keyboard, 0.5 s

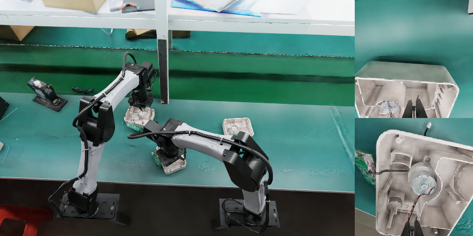R -11 820 288, 1 100 -1, 83 -1 55, 3. L -149 819 535, -1 100 -1, 98 1 -18, 3. Camera 884, 1 86 51, 100 -1 0

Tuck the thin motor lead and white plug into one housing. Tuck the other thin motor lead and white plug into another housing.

R> d4 f21 s12 e5 x3 L> f18 s1 x3
